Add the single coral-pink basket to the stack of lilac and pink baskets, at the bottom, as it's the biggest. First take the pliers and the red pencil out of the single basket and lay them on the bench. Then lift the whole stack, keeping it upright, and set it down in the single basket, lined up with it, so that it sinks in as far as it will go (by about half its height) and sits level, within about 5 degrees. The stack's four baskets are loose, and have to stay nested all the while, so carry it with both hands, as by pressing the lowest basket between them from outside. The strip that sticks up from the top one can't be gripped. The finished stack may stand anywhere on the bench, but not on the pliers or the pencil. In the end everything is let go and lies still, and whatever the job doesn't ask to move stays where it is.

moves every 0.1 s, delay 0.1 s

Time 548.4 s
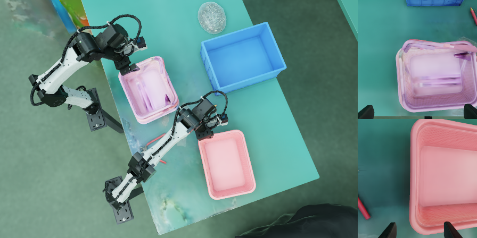C579 R530806295547587485519473406049 L452763364546587519533503406094

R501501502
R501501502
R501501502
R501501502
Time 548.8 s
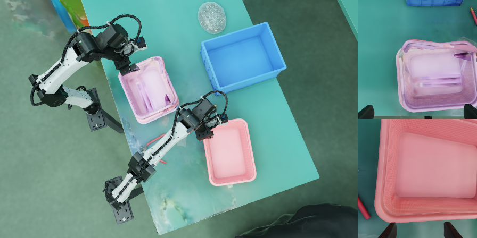C579 R530806295547587485519473406049 L452763364546587519533503406094

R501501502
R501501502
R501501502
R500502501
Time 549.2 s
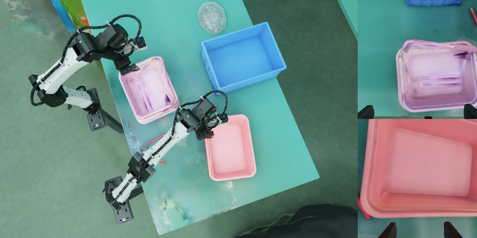C579 R530805296547587485519474405049 L452763364546587519533503406094

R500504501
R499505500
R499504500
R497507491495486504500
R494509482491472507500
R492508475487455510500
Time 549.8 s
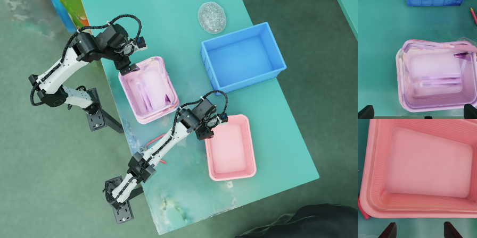C579 R530808295545588484525471408049 L452763364546587519533503406094

R497492476489444510500
R501479484492438508500
R500480489492434508500
R496491490490433510500
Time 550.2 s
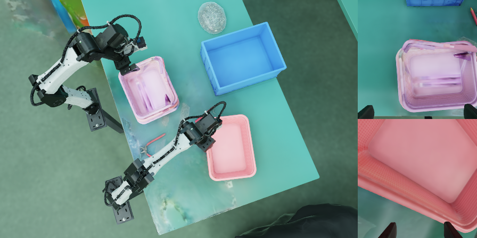C579 R528812284536593490568466435049 L452763364546587519533503406094

R493500488489433511500
R494513487490438511500
R495522487491443510500
R501532495497464505500
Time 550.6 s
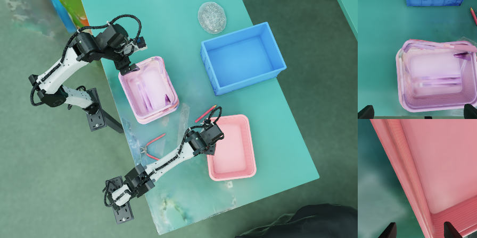C579 R527815278526596496596473489049 L452763364546587519533503406094

R508541505502482501500
R508533509504493499500
R507524510505496499500
R504514508504497500500
